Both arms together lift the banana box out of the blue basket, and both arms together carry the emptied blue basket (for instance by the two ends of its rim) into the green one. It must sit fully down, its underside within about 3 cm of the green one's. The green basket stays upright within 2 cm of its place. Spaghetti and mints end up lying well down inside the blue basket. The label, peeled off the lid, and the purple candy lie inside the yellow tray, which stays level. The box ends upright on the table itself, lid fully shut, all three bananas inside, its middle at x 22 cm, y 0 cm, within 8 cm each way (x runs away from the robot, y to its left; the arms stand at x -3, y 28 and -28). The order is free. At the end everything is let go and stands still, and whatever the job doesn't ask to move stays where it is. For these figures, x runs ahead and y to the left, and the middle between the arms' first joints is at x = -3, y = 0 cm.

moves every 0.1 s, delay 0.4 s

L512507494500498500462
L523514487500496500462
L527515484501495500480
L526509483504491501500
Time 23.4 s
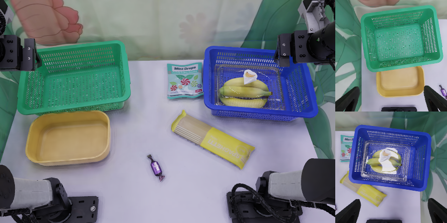C560 R575618353498589546600500504094 L413618349500589546600499502094

L524508485506488501500
L527513484505487501500
L518509489505487501500
L517508490505486500500
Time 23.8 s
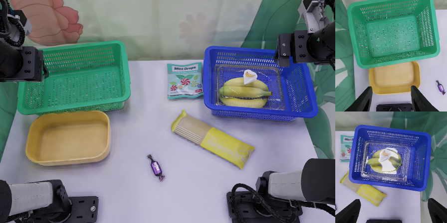C560 R575618353498589546600500504094 L421624345501591542600498500056

L519509490506485500500
L525514485505486500500
L517510489505487500500
L515509490506485500500
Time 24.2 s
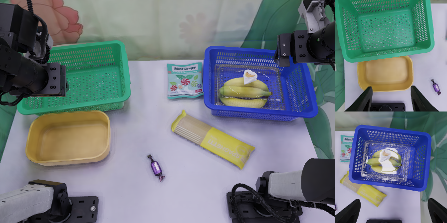C560 R575618353498589546600500504094 L432629340498591542600500504056

L518510489507484500500
L525514485506485500500
L517510489506486500500
L515511491505484500500
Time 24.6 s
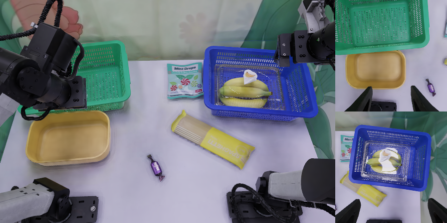C560 R575618353498589546600500504094 L442635335495591542600501509056

L518515490504484501500
L524519486504486502500
L516515489504487502500
L515514490504486502500
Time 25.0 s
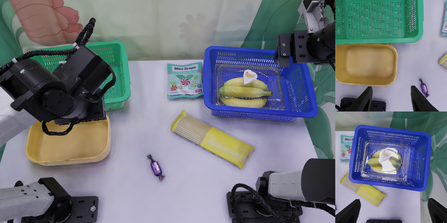C560 R575618353498589546600500504094 L451639330493590544599500516056

L517514489505486501500
L523518486504487502500
L517514489504489502500
L517513490505488501500
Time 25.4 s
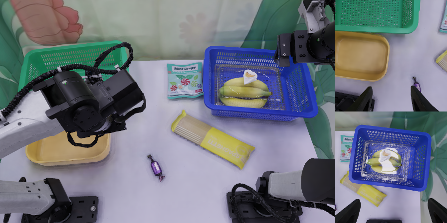C560 R575618353498589546600500504094 L461645326489590543597501523056

L520513489505488501500
L527515487505489501500
L522510491505490501500
L523508492506490499500
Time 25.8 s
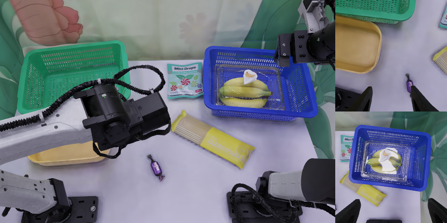C560 R575618353498589546600500504094 L470652321485589542595501530056

L525508491506490499500
L529513488505490500500
L523511491505492500500
L517516493504492500500
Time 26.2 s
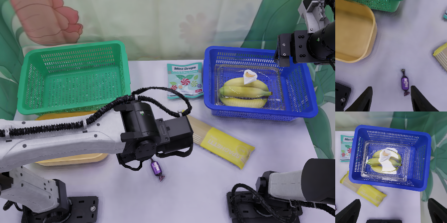C560 R575618353498589546600500504094 L478659316480589541593503537056

L513521494504493500500
L513525494503494500500
L512525494503495501500
L505522497502496501500
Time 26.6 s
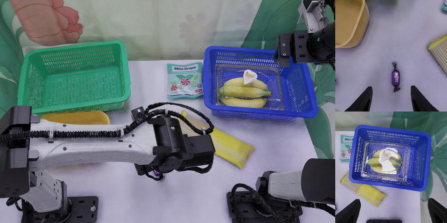C560 R575618353498589546600500504094 L487665312478588542590502543056

L499520499502497502500
L494517500502498503500
L492516499501499504500
L492514499501500505500
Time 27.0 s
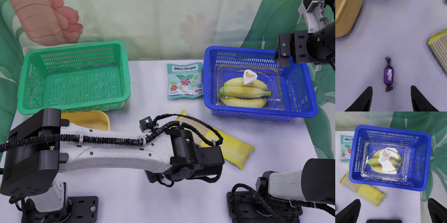C560 R575618353498589546600500504094 L492673311478588542588499547056

L492512499501500505500
L491512499501500506500
L490512499501500506500
L490511499501500506500
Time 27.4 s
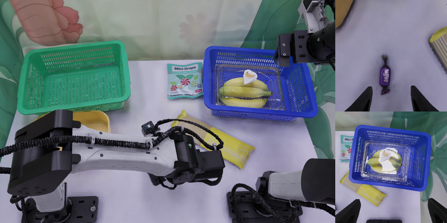C560 R575618353498589546600500503094 L494677311479588542587497549056

L490508499501500506500
L490505499501500506500
L489504499501500506500
L488503499501500507500
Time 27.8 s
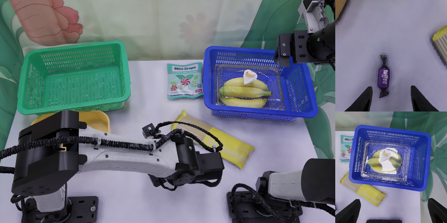C560 R575618353499589546600500503094 L494680311480588542587497549056

L488503499501500507500
L489502499501500506500
L489500500501500505500
L490498501501500505500
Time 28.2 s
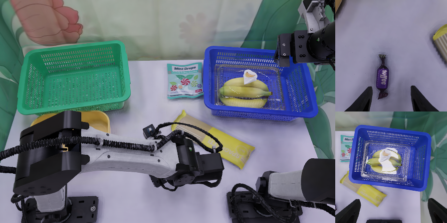C560 R575618353499589546600500503094 L494682311480588543587496549056

L493497501501500504500
L496497502
L498498502
hold
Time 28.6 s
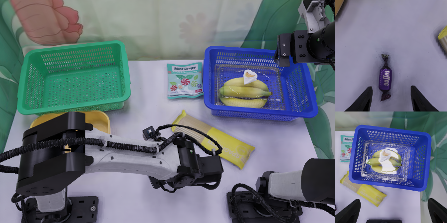C560 R575618353499589546600500503094 L493683310478588542587499549056

L501499501
L502499501
L502499500
L502499500
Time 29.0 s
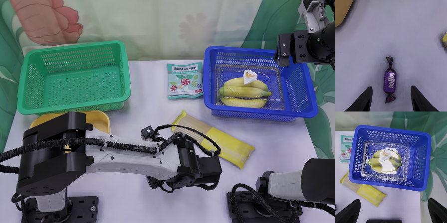C560 R575618353499589546600500503094 L491682310475587543587502549056

L502499500
L502500500
L502500500
L502500500
L502499500
L502499500
L502499500
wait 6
L499508498500502500500
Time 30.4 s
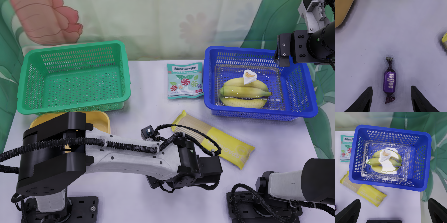C560 R575618353499589546600500503094 L491682310475587543587501549056

L497514497500504500500
L497516497500504500500
L497519498500504500500
L500519500500504499500
L500519500500504499500
L500515500500503499500
L501514500
L501514500
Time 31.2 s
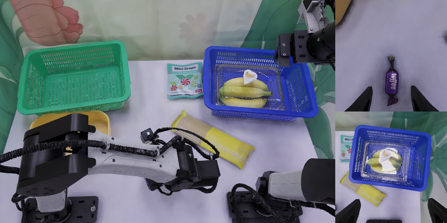C560 R575618353499589546600500503094 L491685309475587543588502547056

L499516500
L499516500
L499513500
L499510500
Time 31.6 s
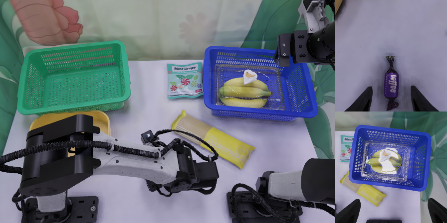C560 R575618353499589546600500503094 L491688309476587543589501546056

L499508500500502499495
L498507500500502500495
L498507500500502500494
L498507500500502500494
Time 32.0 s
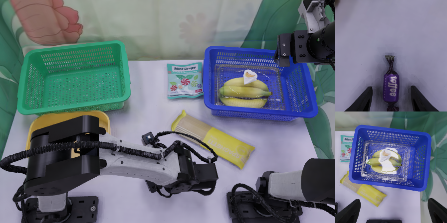C560 R575618353499589546600500503094 L491690309476587543589501546056

L499505500500502500494
L501503500500501499494
L501501500501501499494
L500501500501500500494
